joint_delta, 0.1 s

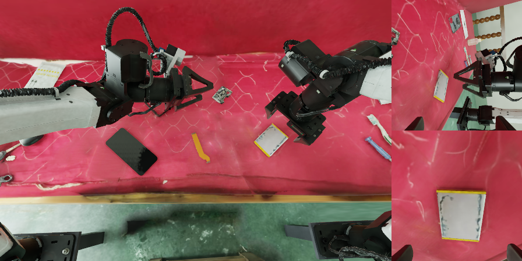R joints 28 100 73 -61 -1 78, 280 -247 75, 3 3 -100, -76 -65 -4, 88. L joints -39 115 72 21 40 -62, 349 -25 150, 15 -94 -30, -19 -32 93, 67. Camera 63 6 554, 41 -2 -91, -3 -100 1

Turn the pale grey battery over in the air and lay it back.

R500500500500500500501 L518519377832578244501
